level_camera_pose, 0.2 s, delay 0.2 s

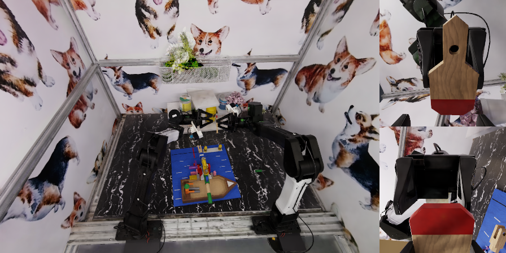R 141 620 572, -99 12 9, 14 95 26, 43. L 97 611 598, 99 -14 -9, 15 95 26, 60. Camera 863, -1 75 66, 100 2 0
R535655393401512509514595526043 L524653400599486491515595526060

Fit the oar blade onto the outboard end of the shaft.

R535655393401512509514596526000 L525655400599487490515595527060
